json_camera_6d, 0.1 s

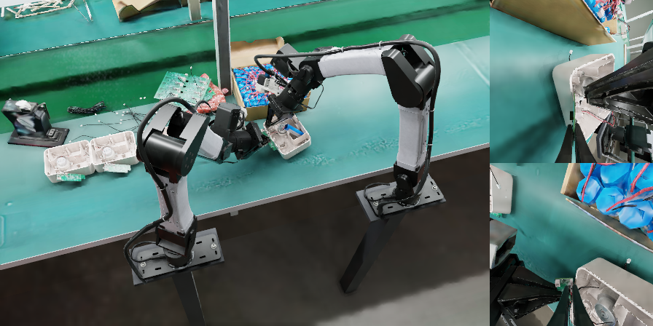R 70 -113 1215, -51 61 61, 67 -17 72, 3. L 60 -63 1206, 70 -7 71, 59 -48 -64, 2. Camera 1004, 0 -57 -82
{"right": {"position": [0.070, -0.113, 1.215], "rotation": [-0.545, -0.776, 0.317, 0.667, -0.173, 0.725], "gripper": 0.003}, "left": {"position": [0.060, -0.063, 1.206], "rotation": [-0.387, -0.872, 0.300, 0.594, -0.485, -0.642], "gripper": 0.002}}

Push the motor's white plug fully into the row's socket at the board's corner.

{"right": {"position": [0.071, -0.112, 1.217], "rotation": [-0.545, -0.775, 0.319, 0.671, -0.176, 0.720], "gripper": 0.000}, "left": {"position": [0.060, -0.064, 1.207], "rotation": [-0.384, -0.873, 0.301, 0.590, -0.483, -0.647], "gripper": 0.000}}
